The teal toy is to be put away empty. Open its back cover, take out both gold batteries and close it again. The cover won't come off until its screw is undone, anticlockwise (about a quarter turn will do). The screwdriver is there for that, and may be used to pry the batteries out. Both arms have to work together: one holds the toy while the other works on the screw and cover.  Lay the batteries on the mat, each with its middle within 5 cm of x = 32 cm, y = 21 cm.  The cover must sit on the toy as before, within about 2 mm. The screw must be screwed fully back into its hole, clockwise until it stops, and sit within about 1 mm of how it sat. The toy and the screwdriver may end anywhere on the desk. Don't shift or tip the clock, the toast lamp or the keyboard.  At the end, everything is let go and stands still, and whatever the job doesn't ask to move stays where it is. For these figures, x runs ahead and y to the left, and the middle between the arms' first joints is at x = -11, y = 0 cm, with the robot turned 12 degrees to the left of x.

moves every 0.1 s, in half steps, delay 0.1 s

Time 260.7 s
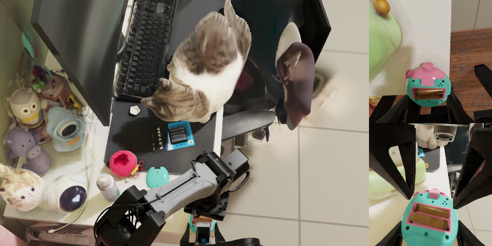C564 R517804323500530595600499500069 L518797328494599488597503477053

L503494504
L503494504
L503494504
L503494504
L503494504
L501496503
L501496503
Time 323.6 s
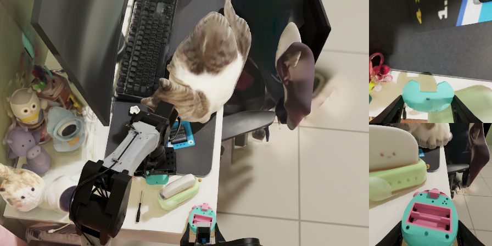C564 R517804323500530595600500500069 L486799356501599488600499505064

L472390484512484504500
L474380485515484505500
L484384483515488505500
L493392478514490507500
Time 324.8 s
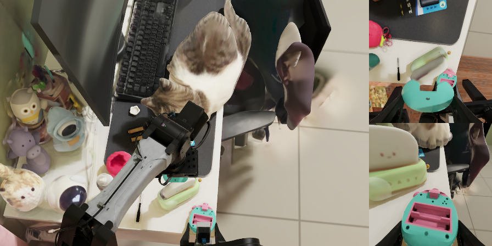C564 R517804323500530595600500500069 L501765346503600507600497498064

L554524456489512508500
L557534450487514507500
L558540449485514508500
L557540450486512506500
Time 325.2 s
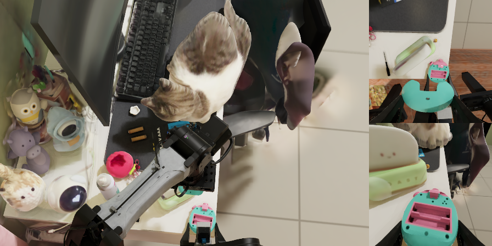C564 R517804323500530595600500500069 L511767338502600504599499489064

L547558457484510505500
L535576466482506504500
L526582475482504504500
L515594479481502506500
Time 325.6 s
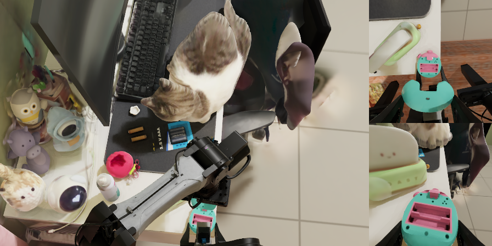C564 R517804323500530595600500500069 L518773331501600498599499483064

L509592482482502504500
L504586484482502504500
L503564490486502502500
L502556492488504501500
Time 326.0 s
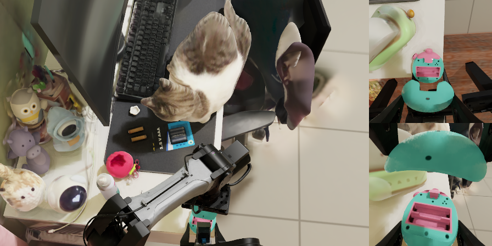C564 R517804323500530595600500500069 L518784328498599490598500483064

L498552490490504502500
L494552490489504503500
L493550492491504504500
L494546495491504504500
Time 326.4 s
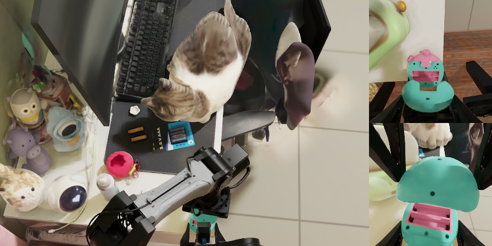C564 R517804323500530595600500500069 L519789327498599487598499482064

L492542494491504504500
L492542494492502503500
L490542493493502505500
L490542493494502504500
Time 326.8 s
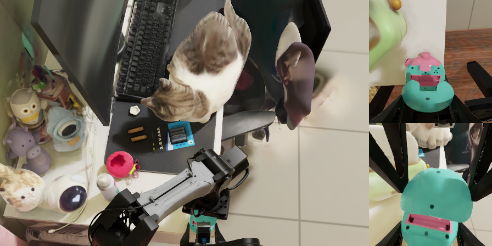C564 R517804323500530595600500500069 L519792327498599486598499482064

L494534495494502504500
L494530495494502504500
L494526495495504504500
L494524495495502506500
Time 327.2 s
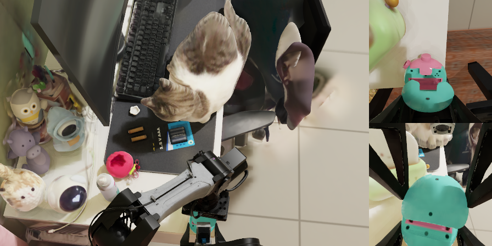C564 R517804323500530595600500500069 L519794327499599486598498482064

L492524494495502506500
L492524494493502505500
L492520494495502504500
L493512496
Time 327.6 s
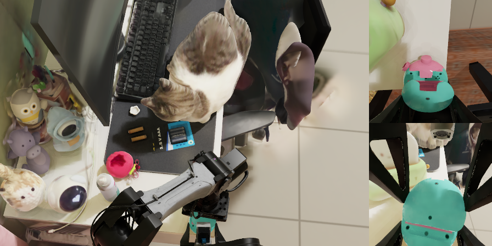C564 R517804323500530595600500500069 L518796326497599484598500482064

L496504498
hold
hold
hold
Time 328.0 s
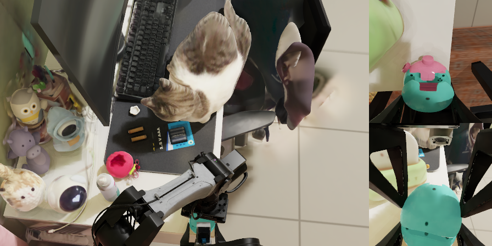C564 R517804323500530595600500500069 L518797326497599484598500481064

hold
L498504499497500501500
L497506496493500501500
L497510496492500503500
L497512496492500503500
L499508497
L501502498
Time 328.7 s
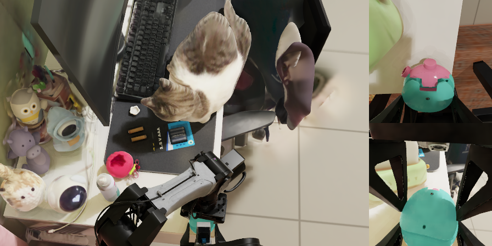C564 R517804323500530595600500500069 L517799326496598480598500481064

hold
hold
hold
hold
hold
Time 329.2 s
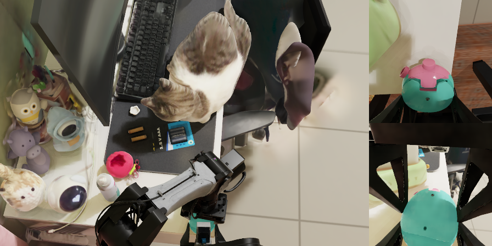C564 R517804323500530595600500500069 L517800326496598480598500481064

hold
hold
hold
hold
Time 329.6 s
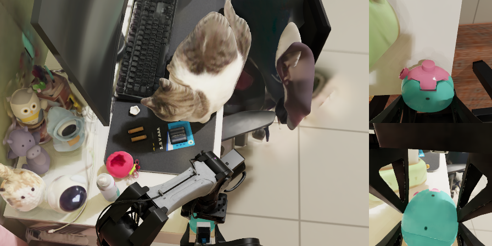C564 R517804323500530595600500500069 L517800326496598480598500481064

hold
hold
hold
hold
hold
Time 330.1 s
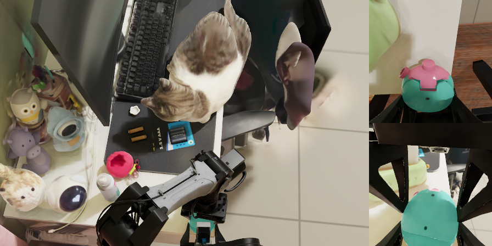C564 R517804323500530595600500500069 L517800326496598479598500481064

L499502497
hold
L499504497
L499506497
L499508497
L499510497
L499512497
L499512497
L499512497
L499512497
L499512497
L499512497
L499510497
L499508497
L498506499
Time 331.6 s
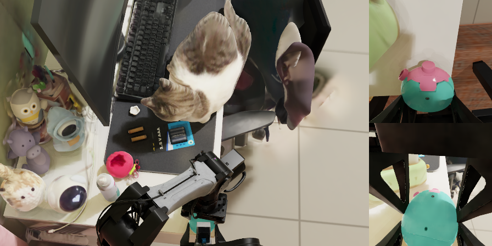C564 R517804323500530595600500500069 L517800326496598480598500481064

L498506499
L498506499
L498506499
L498506499
L498506499
L499506497
L499506497
L498506499
L498506499
L498504499500500500514
L500502500500502500508
L497498501
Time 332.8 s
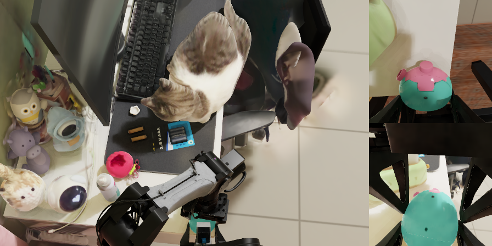C564 R517804323500530595600500500069 L518800326498598479598498481071

L493496501
L494486504
L495478504
L513452509508504502500
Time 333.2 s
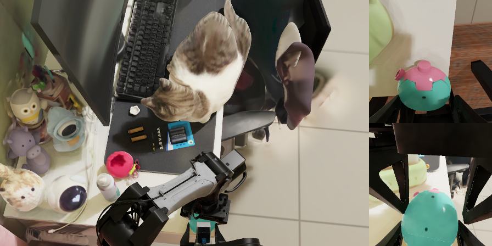C564 R517804323500530595600500500069 L518800325497598479598499481072

L534426513517506497500
L526398524522502496500
L509382527521496495500
L468374528518486496500
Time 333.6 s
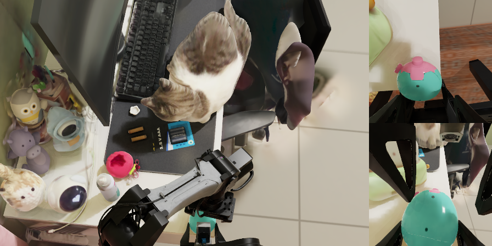C564 R517804323500530595600500500069 L521795327496598483597500478072

L441366528518480496500
L419390513525480495500
L412416496532484494500
L425444484531490496500
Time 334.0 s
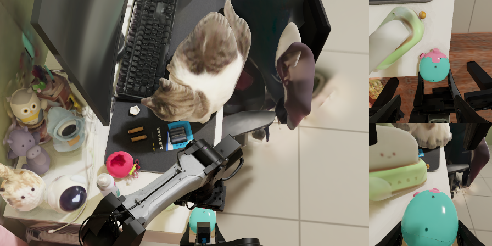C564 R517804323500530595600500500069 L512781329498599490599500485072

L432456488535492493500
L440462499541494490500
L444464500541494490500
L440474512539494489500
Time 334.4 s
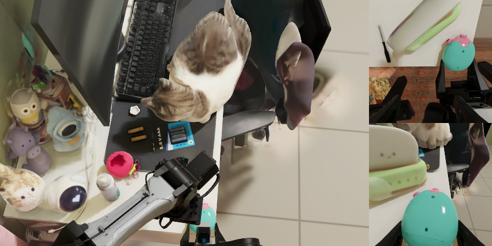C564 R517804323500530595600500500069 L499778322497600500599503487072

L439486523539494489500
L436512533531494491500
L445524542524498492500
L472512546522502491500
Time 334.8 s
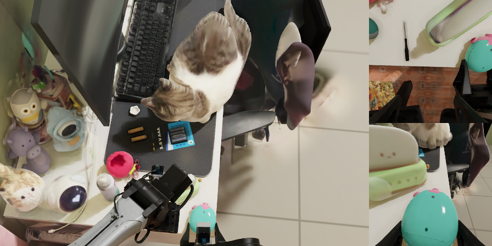C564 R517804323500530595600500500069 L486782320498599510600503491072

L477514549521506490500
L480512548521506490500
L477512545521506490500
L485508542521506490500
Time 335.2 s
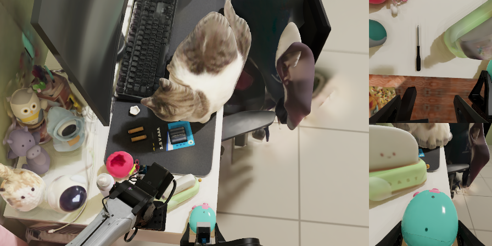C564 R517804323500530595600500500069 L479789323498599511600503492072

L495502540521506490500
L501498538519506489500
L503494538519504489500
L502492535516504490500
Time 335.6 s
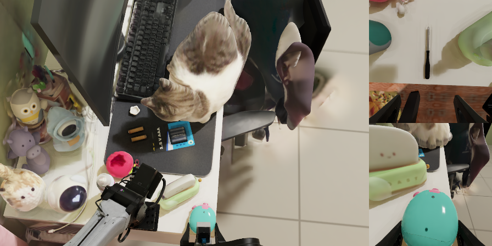C564 R517804323500530595600500500069 L475794325498599513600503491072

L506488532516502490500
L507490530515502492500
L510492530515502492500
L508496529513502493500
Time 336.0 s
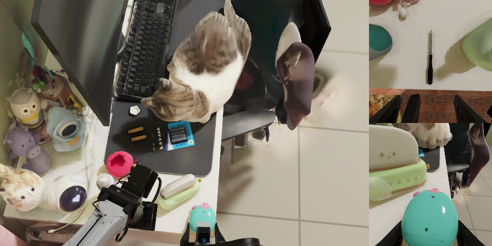C564 R517804323500530595600500500069 L473796326499599514600502490072

L508494529513502493500
L511488528513500493500
L511482526513500493500
L511480526513500493500
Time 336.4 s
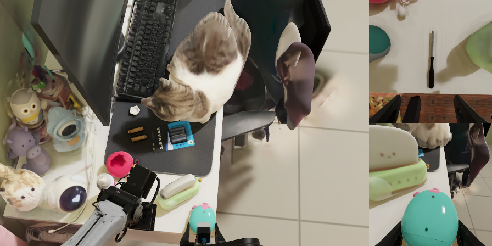C564 R517804323500530595600500500069 L473798326499599515599502490072

L512480524513500493500
L511480523513500493500
L510480521512500495500
L509482518509500496500
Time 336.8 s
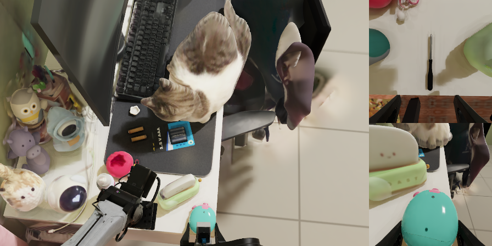C564 R517804323500530595600500500069 L474798327501599516600501490072

L506484514506500496500
L505488512
L504490509
L504494506
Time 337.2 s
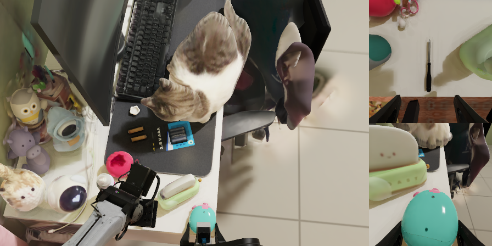C564 R517804323500530595600500500069 L474796329502598519600500490072

hold
hold
hold
hold
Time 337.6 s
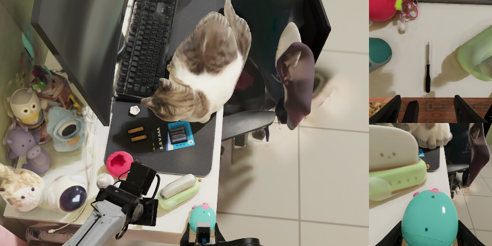C564 R517804323500530595600500500069 L475796330502598520600500490072

hold
L500506500500500500494
L500510500500500500494
L499526502500502500488
L498538499499502502488
L496542495496502503488
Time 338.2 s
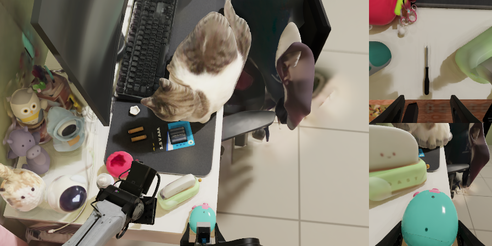C564 R517804323500530595600500500069 L475796331503598522599499490059

L494544490495502502488
L495538493496502503488
L493538492497500501488
L494532490496500503488
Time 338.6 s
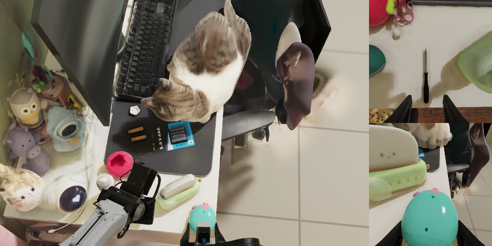C564 R517804323500530595600500500069 L475800332504598522599499489041

L492532489496500503488
L493532487495500502488
L491532487494500504493
L492532485494500504500
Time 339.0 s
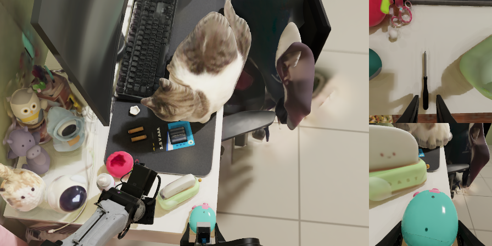C564 R517804323500530595600500500069 L475802332504597522599499489024

L492530485
L492526485
L490524484494500504500
L492520485494500504500
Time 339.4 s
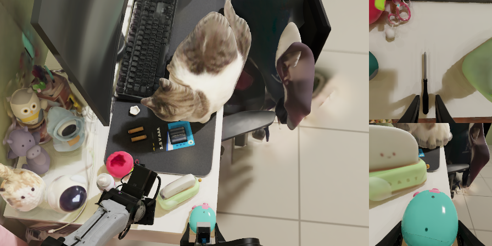C564 R517804323500530595600500500069 L476804332504597522599499489023

L491520482494500504500
L491520482494500504500
L491520482494500504500
L492516485494500504500
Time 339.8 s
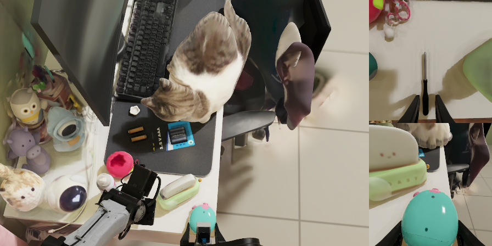C564 R517804323500530595600500500069 L475805332504598522599499489023

L496510491
L497504496
L497504496
L497504496
L497504496
L497504496
L497504496
L497504496
L497504496
L497504496
L497504496
L497502496499500502495
L497500496499500502495
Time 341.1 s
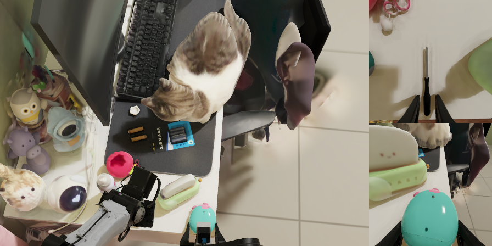C564 R517804323500530595600500500069 L475806331503598520599499489022

L497500496500500500491
L497500496500500500492
L499500497500500500495
L500500496
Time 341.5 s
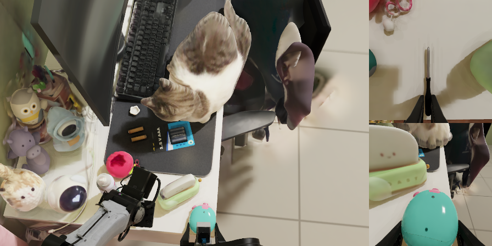C564 R517804323500530595600500500069 L474806331502598521599500489011

L500500496
L500500496
L500500496
hold
hold
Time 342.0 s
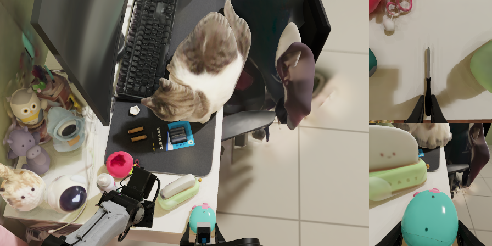C564 R517804323500530595600500500069 L474806331502598521599500489011

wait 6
L500500500498500499495
L500500500498500499495
L502500501500500500495
L502500501500500500495
L500500500500500500495
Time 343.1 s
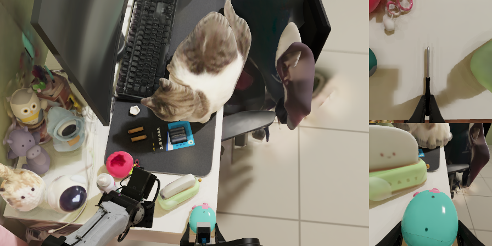C564 R517804323500530595600500500069 L474806331502598521599500489007

L500500500500500500508
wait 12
L500492500
L500484500
L500466496493500501500
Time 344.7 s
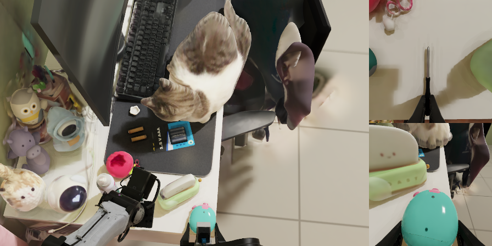C564 R517804323500530595600500500069 L474806330502598521599500489008

L501448494488500501500
L504432488479500501500
L501428476470498501500
L494444450461498502500
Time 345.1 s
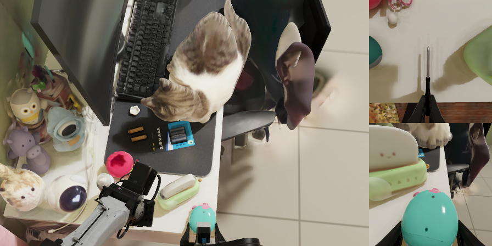C564 R517804323500530595600500500069 L475799329502599513599500489008

L489464425454498506500
L485480410449500508500
L487482406449500508500
L489478411450498506500
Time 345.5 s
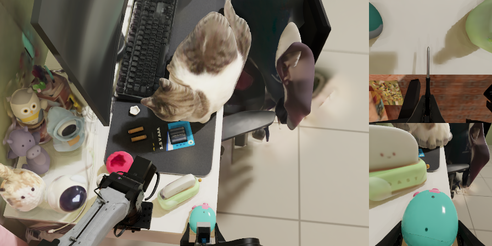C564 R517804323500530595600500500069 L473794319499600492599500489008

L492474415453498505500
L494476428458498503500
L497478440464500504500
L499496462477500502500
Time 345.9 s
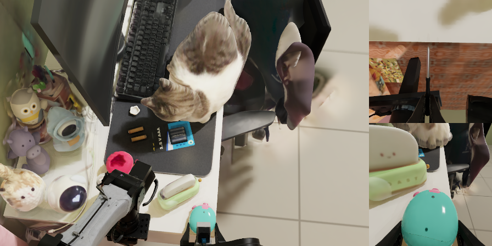C564 R517804323500530595600500500069 L471792307497596471600500491008

L502514479486500502500
L503536495487500503500
L503556504483500503500
L504550513488500501500
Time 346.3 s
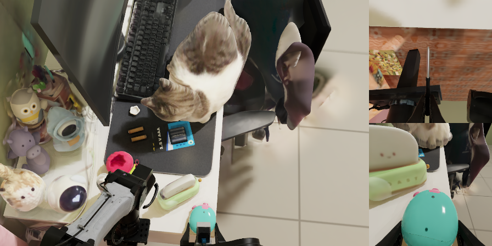C564 R517804323500530595600500500069 L471795304496592462600501491008

L506538523
L507518535
L506508541
L509490554
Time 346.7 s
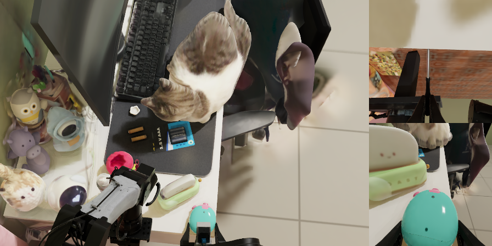C564 R517804323500530595600500500069 L472801306495590457600501491008

L509478561
L508472567511504497500
L511472580521504495500
L511480584537504494508
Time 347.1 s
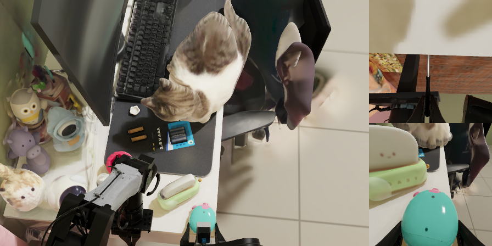C564 R517804323500530595600500500069 L472798310496588453600501492008

L512488587548504493500
L512494587556504492500
L511496589560504492500
L512502582550502494500
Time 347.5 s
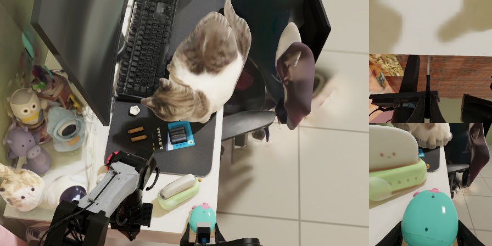C564 R517804323500530595600500500069 L472795313497592461600500491008

L512506582542502497500
L512508578535500498500
L511506575532500498500
L512506569530500499500
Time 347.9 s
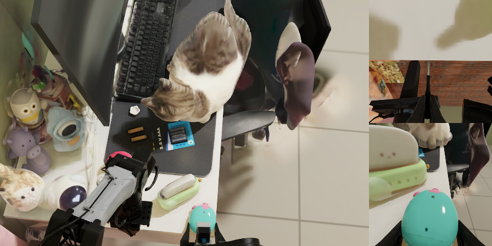C564 R517804323500530595600500500069 L473795316498595468600499491008

L511504566528500498500
L511502562526500498500
L508502558523500498500
L510496555523500498500
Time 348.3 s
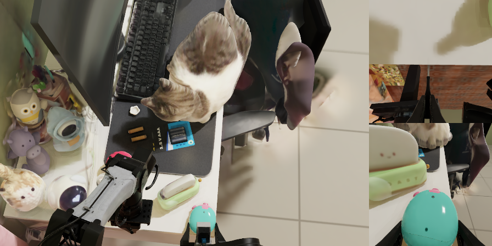C564 R517804323500530595600500500069 L473795317498596471600499490008

L509490549523500498500
L510462550521500499500
L508434551519498498500
L523406543521488497500
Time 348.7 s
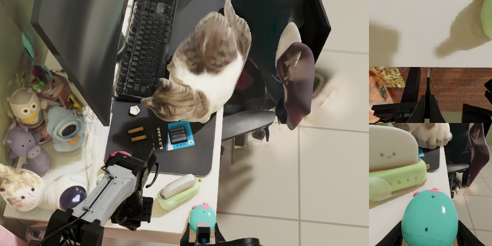C564 R517804323500530595600500500069 L473793320498596473600499490008

L533394528523480498500
L554410505521476499500
L564434472508474502500
L564460458498472504500
